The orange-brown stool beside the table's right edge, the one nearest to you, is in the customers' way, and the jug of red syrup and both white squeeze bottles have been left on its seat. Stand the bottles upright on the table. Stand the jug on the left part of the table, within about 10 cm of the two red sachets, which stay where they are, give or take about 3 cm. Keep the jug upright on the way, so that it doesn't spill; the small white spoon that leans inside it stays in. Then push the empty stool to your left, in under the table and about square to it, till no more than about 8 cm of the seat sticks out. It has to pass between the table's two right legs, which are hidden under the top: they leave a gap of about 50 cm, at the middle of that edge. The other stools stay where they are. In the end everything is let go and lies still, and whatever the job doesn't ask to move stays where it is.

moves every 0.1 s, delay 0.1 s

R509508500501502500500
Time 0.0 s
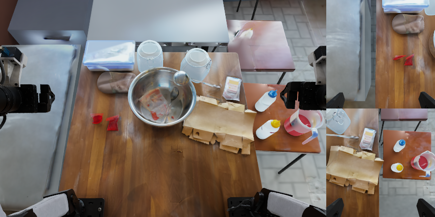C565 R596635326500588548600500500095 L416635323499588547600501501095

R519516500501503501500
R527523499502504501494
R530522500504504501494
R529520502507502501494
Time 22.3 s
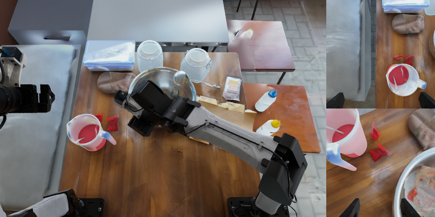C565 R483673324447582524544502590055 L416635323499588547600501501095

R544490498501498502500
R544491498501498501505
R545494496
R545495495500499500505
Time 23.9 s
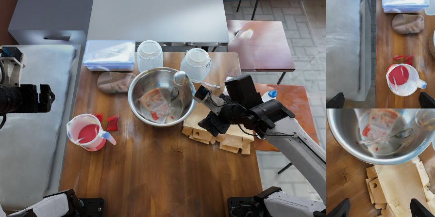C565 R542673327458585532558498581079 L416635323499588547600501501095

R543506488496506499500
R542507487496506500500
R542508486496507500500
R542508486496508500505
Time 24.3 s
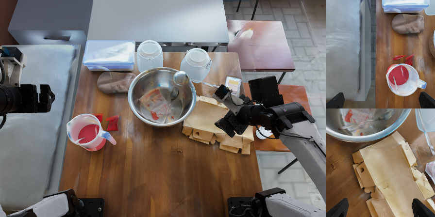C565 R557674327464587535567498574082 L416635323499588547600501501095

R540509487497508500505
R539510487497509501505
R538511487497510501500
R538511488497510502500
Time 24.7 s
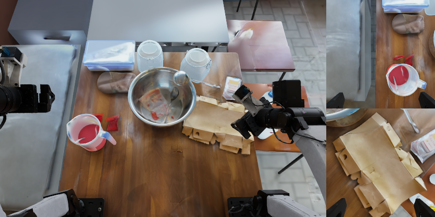C565 R573677327471588538576498564089 L416635323499588547600501501095

R537511488497511502500
R536512489498511502505
R535514489498511502500
R534517490498512503500
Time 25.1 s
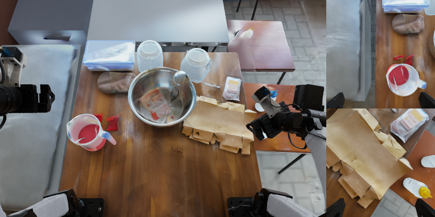C565 R588680325478589540586498552093 L416635323499588547600501501095

R534518492499512503500
R533521494499512503500
R532522494500512503500
R532523495501513503500
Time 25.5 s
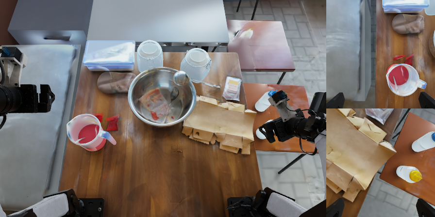C565 R603686323485590541594499535093 L416635323499588547600501501095

R532524496501513502500
R532524497502513502500
R533524498502512502500
R521516498502508502500
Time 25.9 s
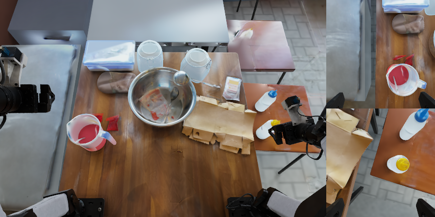C565 R613693321491590543598500522093 L416635323499588547600501501095

R517516500502507502500
R513516501502506502500
R514519499502506502500
R509515498501505503500
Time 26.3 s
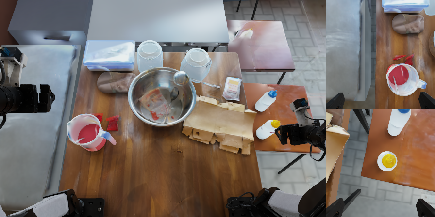C565 R621699322495590544599499514093 L416635323499588547600501501095

R504513501502503502500
R500512503502502502500
R498514502501502503500
R497514501500502503500
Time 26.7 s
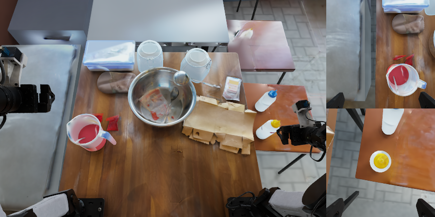C565 R623701323496589545599498513093 L416635323499588547600501501095

R496512501500502503500
R496511501501502503500
R496512500500503503500
R496512499500503503500
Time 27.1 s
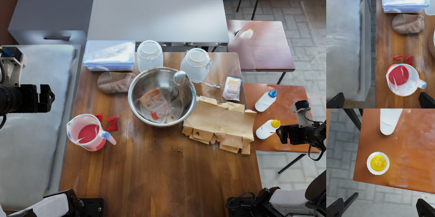C565 R624704325497589545599498511093 L416635323499588547600501501095

R495510498500502503500
R495507497500502503500
R494505496499502503500
R494505495499501503500
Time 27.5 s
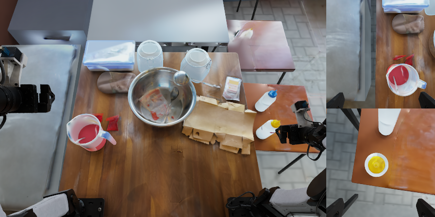C565 R625705325497589546599498510093 L416635323499588547600501501095

R493505495499501503500
R493505495499501503500
R494504495499501503500
R495502497
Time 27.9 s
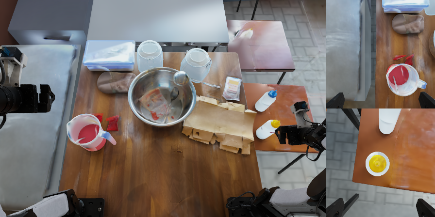C565 R624706324496589545600499510093 L416635323499588547600501501095

R497500499
R497499500
R498499500
R498498501
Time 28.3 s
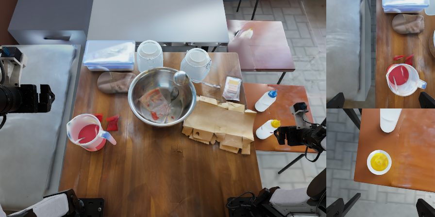C565 R623707324496589545600500509093 L416635323499588547600501501095

R499499500
hold
hold
R499509505
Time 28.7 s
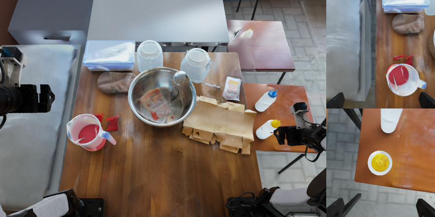C565 R623707324495589545600501509093 L416635323499588547600501501095

R498519511
R498530517
R500537520
R503537523
R506535525502502496500
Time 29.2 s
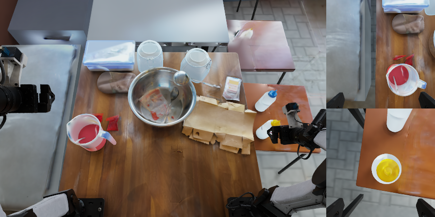C565 R620718328491590543599505511093 L416635323499588547600501501095

R508534526503502495500
R509533525503502495500
R511527523503503495500
R512521522503503495500
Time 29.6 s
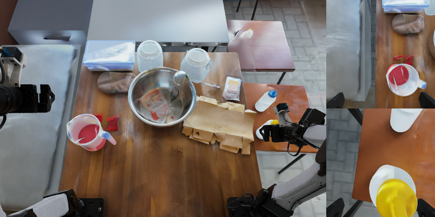C565 R618730332490590542599506511093 L416635323499588547600501501095

R514509520504502494500
R514502517504502494500
R512499512503502495460
R510500509502501496460
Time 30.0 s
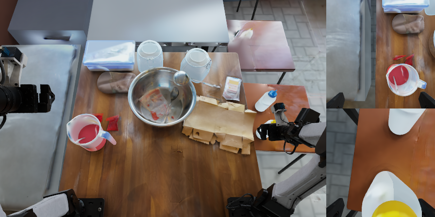C565 R619732335492589544599504510075 L416635323499588547600501501095

R509501507501501496460
R509501507500501496460
R508501506500501497460
R506501504500501497460
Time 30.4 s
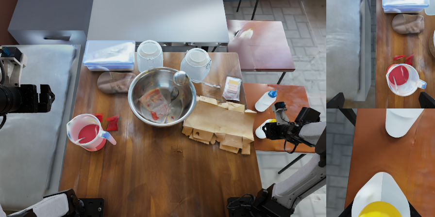C565 R621732337494589545600502510054 L416635323499588547600501501095

R504501501500501498460
R502489499
R500477498
R500464498
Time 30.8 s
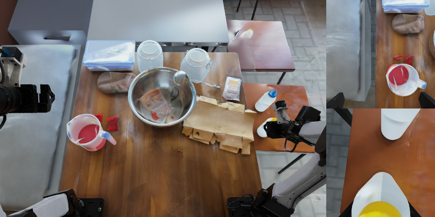C565 R621731337496589544600500509054 L416635323499588547600501501095

R499452500
R499447502
R497449499
R494467494498499503490
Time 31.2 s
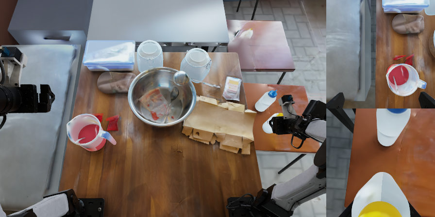C565 R623715339498588547600497508054 L416635323499588547600501501095

R492482492497499504490
R492494491497499504490
R493495494498499503490
R495493497
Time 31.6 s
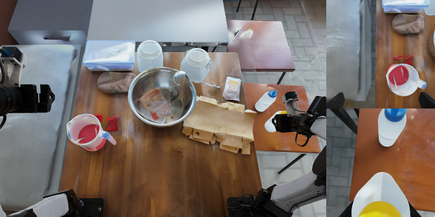C565 R622714338497590544600499509054 L416635323499588547600501501095

R497493499
R497492500
R498492502
R499494502
